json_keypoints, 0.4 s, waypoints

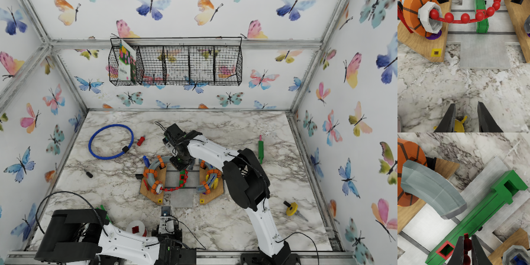R 367 13 65, 24 16 -96, 69 -72 5, 12. L 128 45 39, 78 0 -62, 0 -100 1, 29. Camera -122 -60 883, 63 0 -78, 0 -100 0
{"right": {"points": [338.6, -6.3, 179.8, 356.1, 24.0, 63.9, 378.1, 1.0, 65.6]}, "left": {"points": [34.6, 45.0, 113.8, 128.5, 20.6, 39.2, 128.4, 69.1, 38.9]}}

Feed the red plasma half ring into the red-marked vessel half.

{"right": {"points": [331.4, -1.3, 181.0, 360.2, 24.7, 67.1, 372.4, 8.9, 68.3]}, "left": {"points": [34.7, 45.2, 113.9, 128.7, 20.5, 39.4, 128.6, 69.5, 39.1]}}
